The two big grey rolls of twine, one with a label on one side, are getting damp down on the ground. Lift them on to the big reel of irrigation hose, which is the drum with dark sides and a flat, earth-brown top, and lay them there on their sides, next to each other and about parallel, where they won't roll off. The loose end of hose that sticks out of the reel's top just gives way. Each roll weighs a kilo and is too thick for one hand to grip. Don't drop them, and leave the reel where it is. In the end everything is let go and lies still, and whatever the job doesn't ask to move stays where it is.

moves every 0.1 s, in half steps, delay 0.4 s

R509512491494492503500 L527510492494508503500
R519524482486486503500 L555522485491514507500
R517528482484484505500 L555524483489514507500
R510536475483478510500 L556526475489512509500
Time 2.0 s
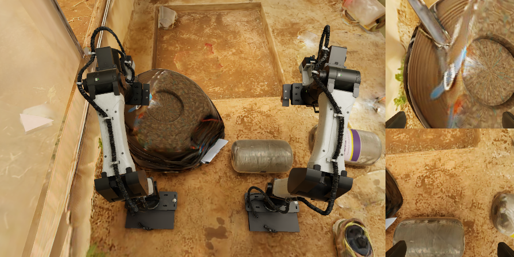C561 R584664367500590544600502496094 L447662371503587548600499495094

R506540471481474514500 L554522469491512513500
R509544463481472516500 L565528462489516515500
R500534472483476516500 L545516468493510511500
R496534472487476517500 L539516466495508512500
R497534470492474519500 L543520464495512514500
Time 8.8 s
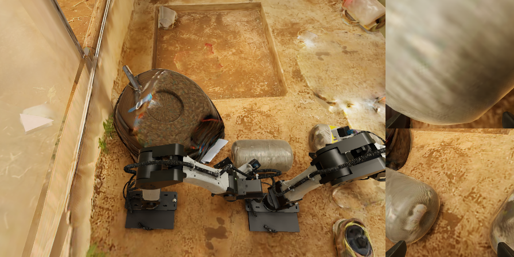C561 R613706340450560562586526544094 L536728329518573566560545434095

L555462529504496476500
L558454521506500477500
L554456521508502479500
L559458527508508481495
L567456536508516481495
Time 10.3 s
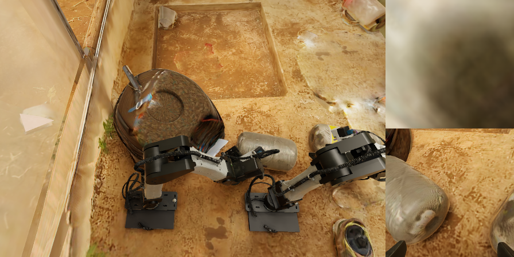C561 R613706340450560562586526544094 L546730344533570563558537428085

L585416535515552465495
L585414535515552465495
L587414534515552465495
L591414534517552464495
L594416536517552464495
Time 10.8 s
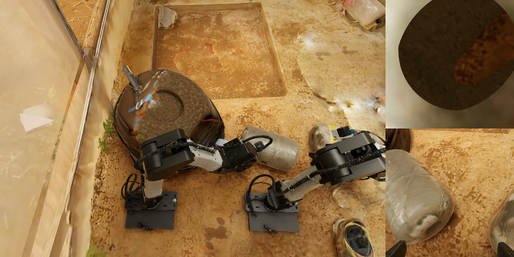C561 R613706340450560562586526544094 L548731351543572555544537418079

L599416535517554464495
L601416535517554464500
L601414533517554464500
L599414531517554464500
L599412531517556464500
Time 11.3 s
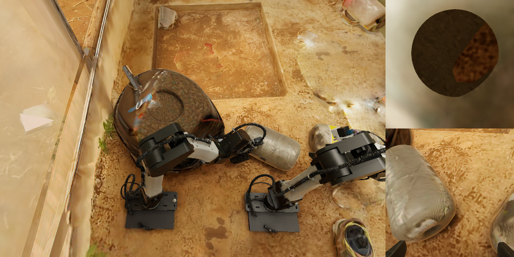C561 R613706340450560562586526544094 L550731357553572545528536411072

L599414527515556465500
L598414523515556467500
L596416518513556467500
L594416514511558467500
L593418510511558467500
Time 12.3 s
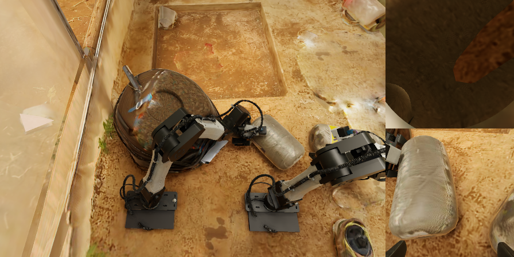C561 R613706340450560562586526544094 L560732372566571523494536407070

L583430485501560470500
L583430481501558470500
L562440476498548474525
L544450472496536478525
L528460473494526482514
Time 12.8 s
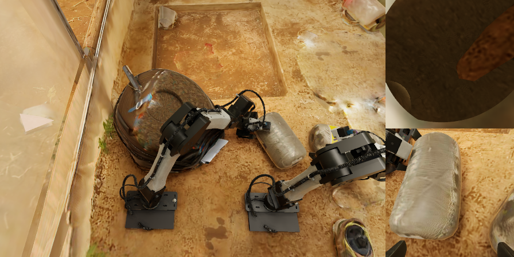C561 R613706340450560562586526544094 L568732377570571511477536410070

L516476479495518488500
L511480487495514490500
L507486489495512492500
L505490492495510494500
L501496494494510497500
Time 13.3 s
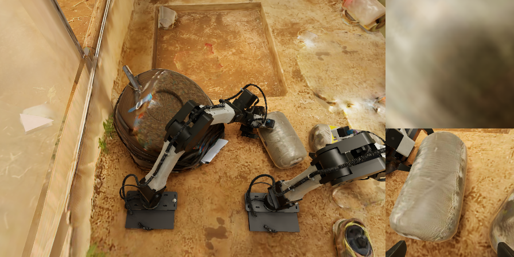C561 R613706340450560562586526544094 L573730378573568501467537413094

L499498494494508497500
L499496494494508497500
L501496492494510497500
L503496490494510497500
L503496490494510497500
L503496490494510497500
L503496490494510497500
L503498490496508496500
L505498490496508496500
L503498492498506496500
L501498494
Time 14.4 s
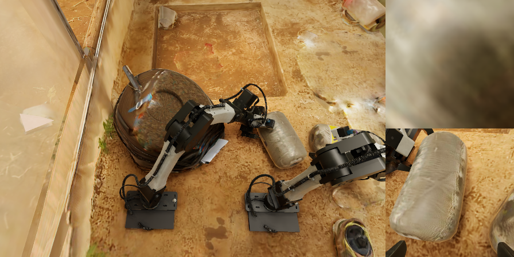C561 R613706340450560562586526544094 L573730378573568499466536413094

L502498496
L502498496
L502498496
L502498496
L502498496
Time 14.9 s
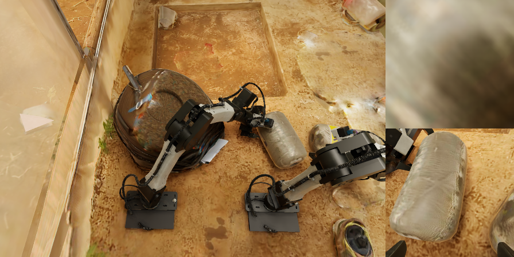C561 R613706340450560562586526544094 L572729378574567496464535413094

L502498496
L502498496
L502498496
L502498496
L502498496
L502498496
L502498496
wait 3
R488518477492498501500 L485496517504496500500
R478534454482496502500 L469494537508490501500
R476534456484496501500 L471492537508490501500
R464546457484494501500 L473494533500486504500
R456556460486492501500 L479488530494484505500
R452562456486492501500 L479490530490482505500
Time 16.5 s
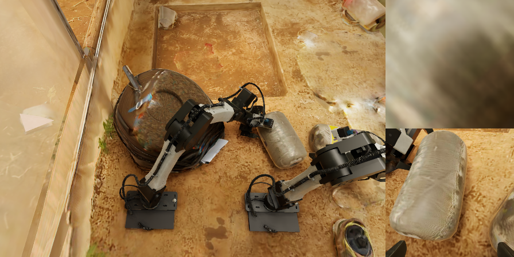C561 R613707338450561561586526544094 L572730378575566496464535413094

R455562466490494501500 L480492524482482506500
R460556477494496501500 L482496520480482506500
R463552485 L485498517479482508500
R467544489498498500500 L487498517481482508500
R477532492 L487500517485484507500
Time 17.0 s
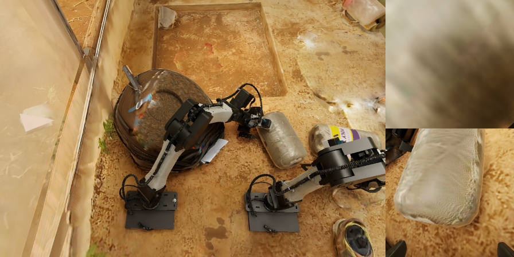C561 R607717331446564555584535542094 L571731377575566494464532412094

R477528494500498502500 L487504515485486507500
R477526494 L489506513485486507500
R473524494 L489508511483488510500
R473522494502498504500 L487510511483488510500
R476520496 L487512511483488510500
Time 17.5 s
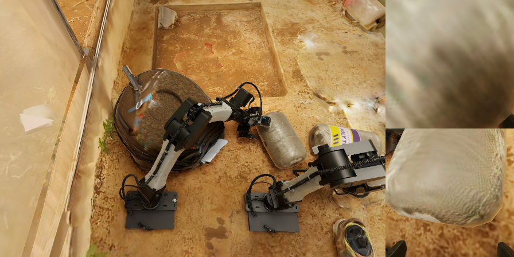C561 R602724328446565554584536541094 L570731376575566490467524409094

R476520496 L487516511483488510500
R476518496 L489516509483488510500
R478514498 L489516511485488509500
R482508498 L489516511489488511500
R484504497 L489518511489490511500
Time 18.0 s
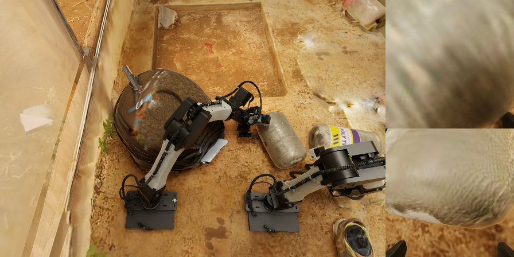C561 R600728328446564554584535542094 L570730375575565488468519407094

R482502498 L489518513491490511500
R482502498 L489518513491490511500
R482502498503498506500 L489518513491490511500
R486502497 L489518511493492509500
R490500499 L489514511497492508500
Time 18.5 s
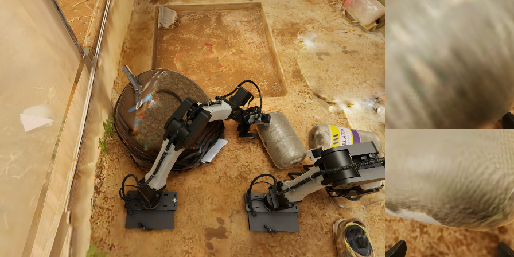C561 R599730328446564554584535542094 L570730375575564487470516406094

R494498501 L493506511500494504500
R496498500 L497500510
L499500510
L499498510
L501498510
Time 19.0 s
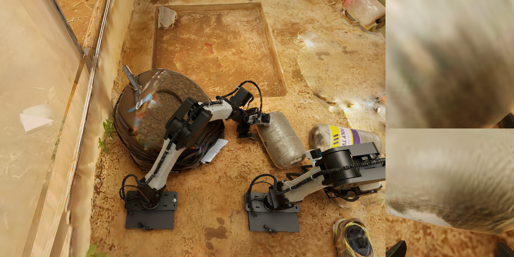C561 R597730327445563555583536543094 L569732375573567484471509405094

L501498510
L501498508
L501496508
L503496506
L503496506
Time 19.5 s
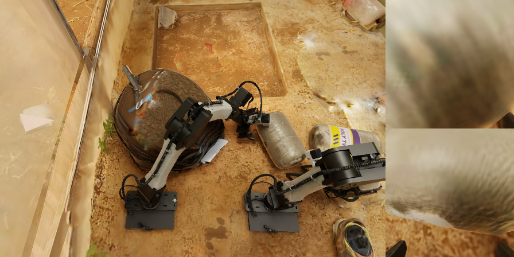C561 R597730327445563555583536543094 L568732375572567484472508404094

L502496504
L502494504
L502496504
L502496502
hold
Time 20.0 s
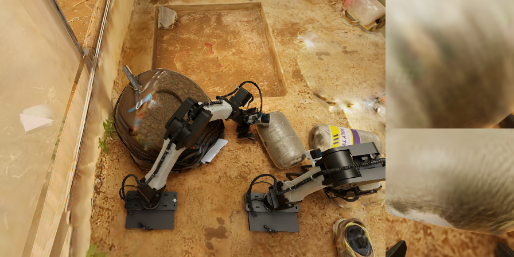C561 R597730327445563555583536543094 L568733375572568485472509404094

hold
hold
hold
R492500519 L515502485498504500500
R487502533502502502500 L530506471496506500500
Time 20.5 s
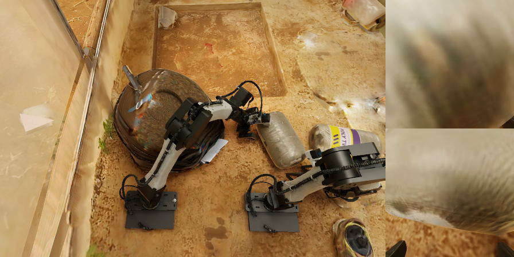C561 R597730327444563555583536543094 L569732376573567486472510404094

R485502539 L535506467494506501500
R501500534506508495500 L535504461492508499500
R509496529508510495500 L530502455490510499500
R508490527510508495500 L528500447490512497500
R506490524510506495495 L528498455492512497495
R506488520509504493495 L527494462493512495495
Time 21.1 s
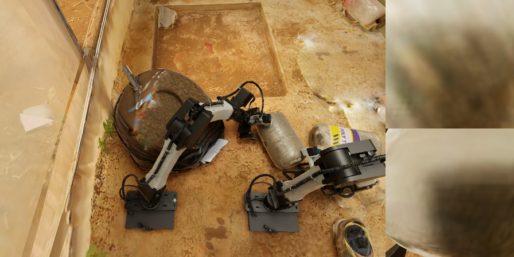C561 R594731330441561553581540543094 L570733375572567486472510404094

R504488518510504495495 L527492466495512494495
R501488516508502495495 L527488467497512492495
R501486516508502495495 L528486471497510492495
R499486514506502497495 L528484473497510492495
R499486514506502497495 L528484471497512492495
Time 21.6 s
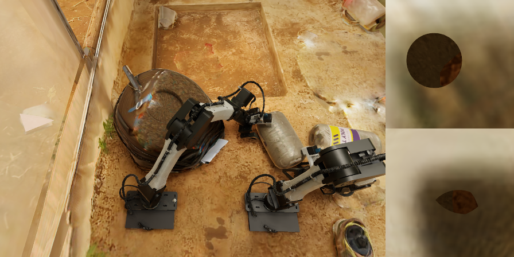C561 R594731331443561555582540541090 L570733376573568487474510404090

R497484512506502497495 L527484469497512492495
R497486512506502499495 L527484467495512492495
R497488510506502501500 L527484467495512492495
R495490510506502501500 L527484466495514490495
R495490510506502501500 L529482465495514490495
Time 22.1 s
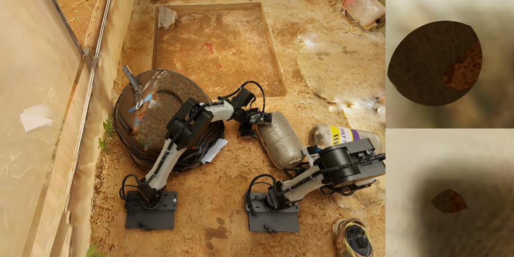C561 R595731332444562555583539541082 L571733377573568489475511404082

R495490508506502501500 L529482463493514491495
R495490508506500503500 L529482463493514491495
R495490508506500503500 L531482463493514491495
R495490508506500503500 L531482461493514491495
R495490508506500503500 L531482461493514491495
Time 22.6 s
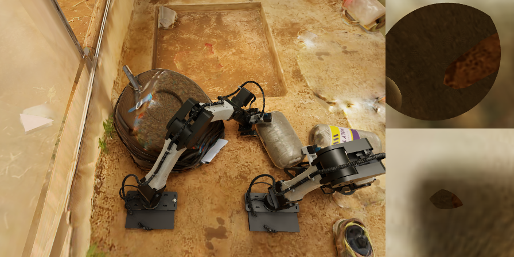C561 R595731332445563555583537541079 L570733377572569490475512404077

R495490508506500503500 L531482463493514491509
R495490508506502503500 L525484466493512491495
R497490508506502503500 L519486470495510492495
R497490508506502503500 L516488473495510494495
R497490508505504506500 L512490475495508494495
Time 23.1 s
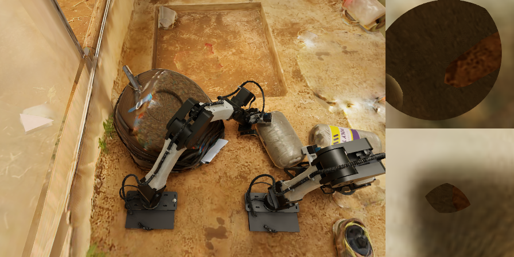C561 R595731332445563555583537541079 L570733378572569491475513404073

R497490508505504506500 L512490475495508494495
R497490508505504506500 L512490475495508494495
R497490508505504506500 L514490473495508494509
R497490508505504506500 L514490473495508494500
R497490508505504506500 L514490473495508494500
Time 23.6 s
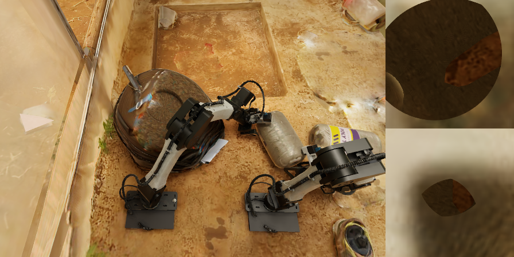C561 R595731332445563555583537541079 L570733378572569491476513404070

R497490508505504506500 L514490473495508494500
R497490508505502506500 L514490473495508494500
R497490508505502506500 L514490473495508494500
R497490508505504506500 L514490473495508494500
R492478519511506509500 L526474448487520487500
R488464527515508513500 L536458425478532480500
R488464527515508513500 L536458425478532480500
R485452529518508517500 L542434430484532473500
R483442530516510519500 L548408434489534467500
R481432532516508519500 L542398434489532469500
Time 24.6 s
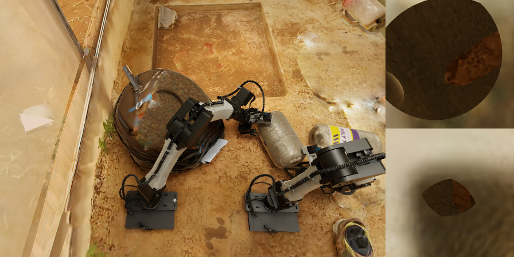C561 R595731332445563555583537541079 L570733378572569491476513404070

R479426532514504517500 L541388436491532469500
R473424538512500519500 L529378439491528471500
R465424541510498521500 L519368442493526470500
R469438535510500521500 L527366439495528468500
R476450524510504519500 L541362436499530464500
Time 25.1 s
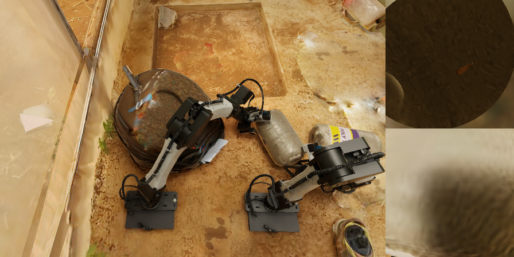C561 R594728334445561557584537541079 L569733379571569489476510403070

R481460516508506517500 L550362431501532462500
R485466515507504515500 L556362433503532462500
R487466515509504513500 L558362433504532459500
R487468515509504513500 L559362435504532459500
R487468515509504513500 L559362435504532459500
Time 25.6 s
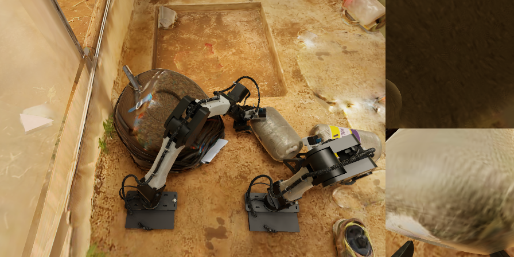C561 R592722338442559556581539544079 L564733380568572488479504402070

R487468515509504513500 L559362435504532459500
R487468515509504513500 L559362435504532459500
R487468515509504513500 L559362435504532459500
R487468515509504513500 L559362435504532459500
R487468515509504513500 L559362435504532459500
R487468515509504513500 L559362435504532459500
R500500500500500500500 L500500500500500500500
hold
R500500500 L504494496
L506492495
R500496504 L513478483493506491500
R501494506498502498500 L522462472485510485500
R501492510 L529446459476514478500
R501488514498502496500 L538430449469518473500
R501488512 L541414446475520468500
R501488512504500500500 L545402444483522465500
R503488510506498499500 L549394443489524463500
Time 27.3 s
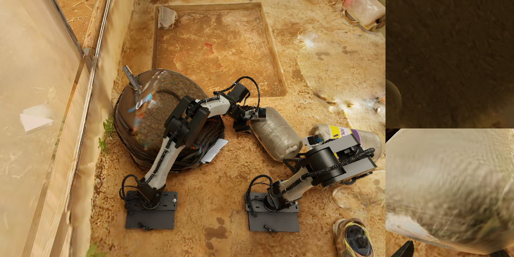C561 R592721338442559556582540542079 L564733380568572488479503402070

R505488510506498499500 L551392441491524461500
R505488510508496499500 L551384441497524460500
R503486510508496499500 L549376441500524460500
R503488510508496499500 L549378441500524460500
R503488508508496499500 L549378441501524462500
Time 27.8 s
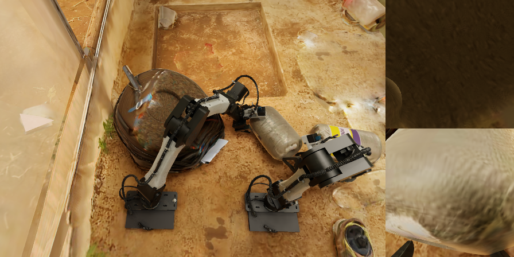C561 R591720339443560556582540541079 L563733381568571486480499402070

R503486508508494501500 L549372441503524462500
R503486508508494501500 L549372441503524462500
R503486508508496501500 L549372443503526462500
R503488508506496501500 L551372445505526461500
R503490508506496501500 L551372445504526459500
R503490508506496501500 L551372445504526459500
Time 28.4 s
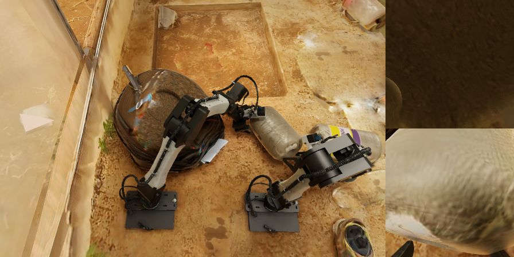C561 R591720339443560556582539542079 L563733380569571486481499402070

R503490508506496501500 L551372445505526461500
R501490508506496501500 L551372445505526461500
R501490508506496501500 L551372445505526461500
R503490508506496501500 L551372445505526461500
R503490508506498501500 L551372445505526461500
R501490508506496501500 L551372445505526461500
R501490508506496501500 L551372445505526461500
R503490508506498501500 L551372445505526461500
R500500500500500500500 L500500500500500500500
hold
L504494498
L504494496
R500512496502498500500 L507488493506502495500
R501526494504496502500 L509484491509504493500
R501536492504494502500 L511482489513504491500
R503542492504492502500 L515476487515504491500
R505538492506492497500 L517470486517504488500
R505528493506494495500 L515468489513504489500
R506524495506496495500 L515466487513504489500
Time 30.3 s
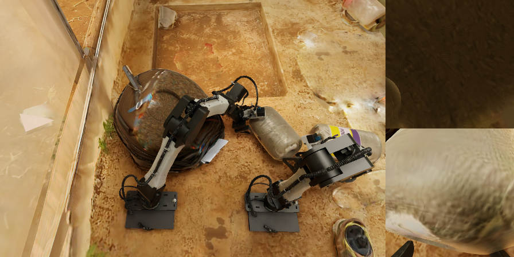C561 R591721338442559556581540543079 L563734380569571486481499402070

R504524496506496497500 L517464486513504487500
R505526493506494497500 L517460484513506487500
R500500500500500500500 L500500500500500500500
R500500500 L500500500
hold
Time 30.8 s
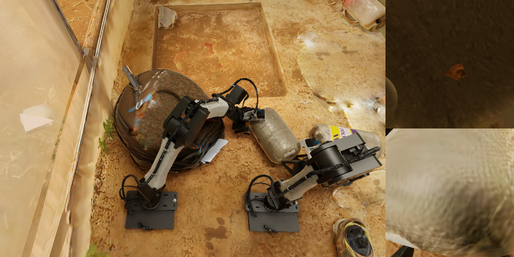C561 R591726337440558555580540546079 L563735380569572490482504402070

hold
hold
R498496502502500502500 L508478495500504496500
R498494502 L515458493501506490500
R498494502 L515460493501506490500
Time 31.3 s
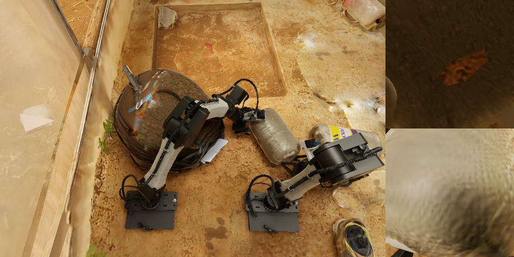C561 R591727337439557555579540546079 L563735380569572491482505402069

R496492504502502504500 L521446490501508486500
R496490504 L525434488503510484500
R496490504505502506500 L529424487502510482500
R496490504504502504500 L529424487502512482500
R496490504504502504500 L533418485504512480500
R496490504504502504500 L535412485504514476500
R496490504 L539408485506514473500
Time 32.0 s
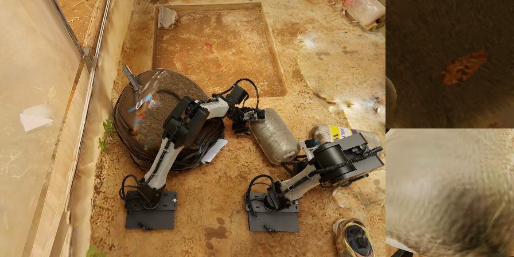C561 R591727337439557555579540546078 L563735380568572490482504402069

R496490504 L541402482506514473500
R498490504 L543398482506516471500
R498490504 L545392482507516469500
R498490504 L545392482507516469500
R498490504 L544394480507516469500
R498490504 L544394480507516469500
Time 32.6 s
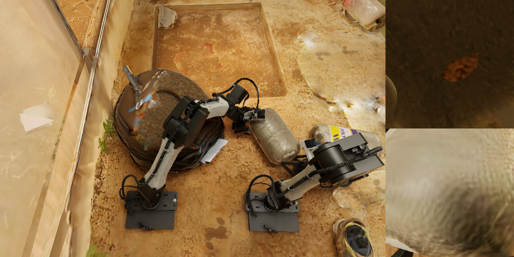C561 R591727337439557555579540546078 L562734380567573490482503402069

R498490504 L544394480507516469500
R498490504 L544392480507516469500
R498490504 L544394480507516469500
R498490504 L544394480507516469500
R498490504 L544394480507516469500
R498490504 L544394480507516469500
R498490504 L543402484508516471500
R498490504 L541408486508514473500
R498490504 L539414487508512475500
R498490504 L539420489508512477500
R498490504 L537426491506510479500
R498490504 L536432493506510481500
R498490504 L536436493506508481500
R496492502 L535438491508510481500
R496494502 L535438491506510481500
R498494500 L535438489508510481500
R498496500 L535436489506512479500
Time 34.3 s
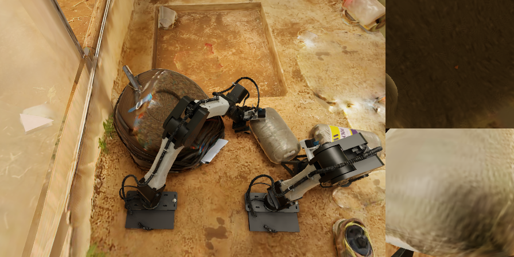C561 R591726337439557556579540546078 L562734380567574490483502402069

R498496500 L535438489506512479500
R498496500 L535436489506512479500
R498496500 L535436489508512479500
R498496500 L535438489506512479500
R498496500 L535436489506512479500
R498496500 L535436489506512479500
R498496500 L535436489508512479500
R498496500 L535436489508512479500
R498496500 L533444489507510483500
R498496500 L529450489505508486500
R498496500 L527456490505508488500
R498496500 L525462490505506490500
R498496500 L521466490503506492500
R498496500 L519472492503506494500
R498496500 L519474490503504494500
R498496500 L519474490503504494500
L519474490503506492500
L519474490503506492500
L519474490503506492500
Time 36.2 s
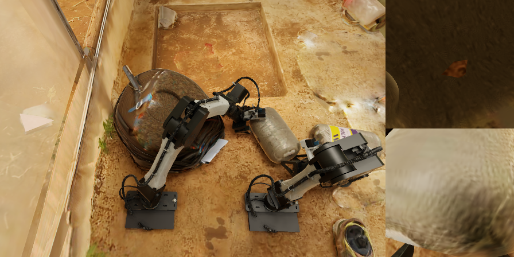C561 R591726338439556556579540546078 L562734380566574491484502401069

L519474490503506492500
L519474490503506492500
L519474490503506492500
L519474490503506492500
L519474490503506492500
L519474490503506492500
L532440481502512482500
L546406470503520470500
L548396472505520469500
L548386474509520467500
L548382474509520469500
L546378474511520471500
L546372474513518471500
L544368474518518472500
L544364472520518474500
L544366472520518474500
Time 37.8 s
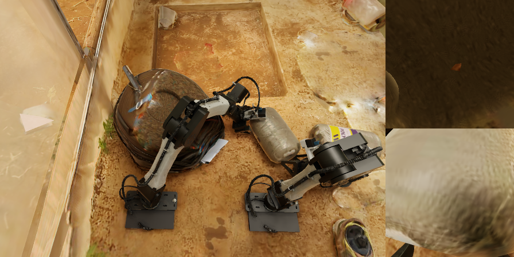C561 R591726338439556556579540546078 L562733380566574490484502401069

L544364472520518474500
L544360470522520474500
L544368470520520474500
L543364466520520476500
L543372466518520474500
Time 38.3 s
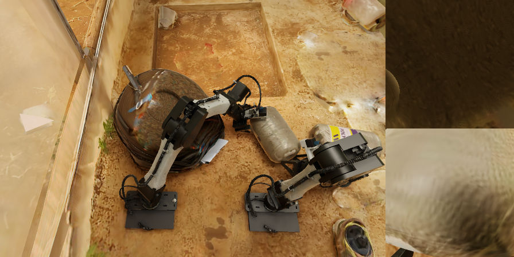C561 R591726338439555556579541546078 L562731381565576492484504401069

L543380466514518475500
L541386464512520473500
L541392464510520473500
R504502500 L541392464510520473500
L541392464510520473500
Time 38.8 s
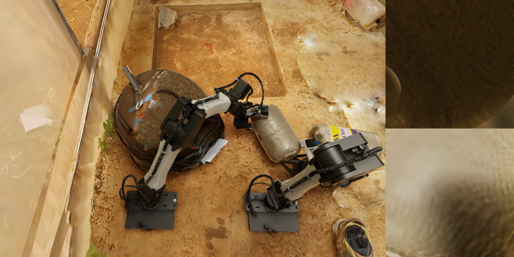C561 R590725338438555556579541546078 L562726381564577496484509402069

R504502500 L541392464510520473500
L541392464510520473500
R495476512504500504500 L525382462508522475500
R484450525511498507500 L509372461506526477500
R471434541517496509500 L487358469508522477500
R463424553521494508500 L472350476510518475500
R454418566523492510500 L456344480512510473500
R452414574525488508500 L446348479512506473500
R451406583525486506500 L442352475510502475500
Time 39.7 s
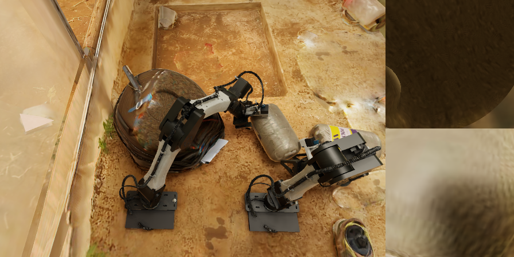C561 R589723339437554556578540548078 L560724382562578497484509402069

R454400588525484506500 L442358475508500477500
R456392592525484506500 L448358474506500477500
R456386594525484508500 L451358472506500477500
R452380593527486510500 L451360468502500480500
R448374593531486509500 L451358466502500480500
